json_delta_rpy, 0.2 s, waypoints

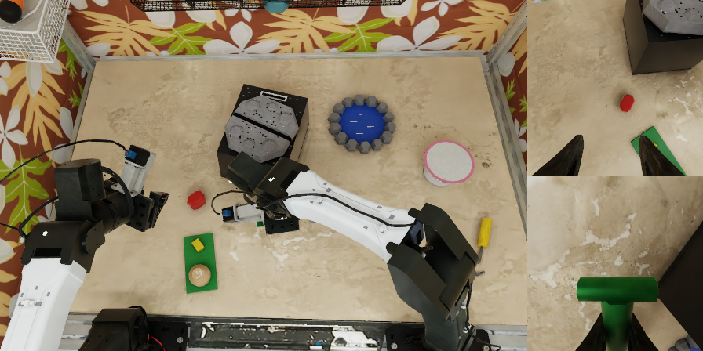R 258 13 74, 15 1 -99, 98 16 15, 20. L 268 268 174, 60 -25 -76, -39 -92 0, 56. Camera 3 0 866, 40 6 -91, 3 -100 -5

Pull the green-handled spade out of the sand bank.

{"right": {"position": {"x": -10.2, "y": -15.0, "z": -42.0}, "rotation": {"roll": -2.7, "pitch": 3.8, "yaw": 1.6}, "grip": 0.00}, "left": {"position": {"x": 0.2, "y": -0.3, "z": 0.2}, "rotation": {"roll": -0.2, "pitch": -0.1, "yaw": -0.2}}}
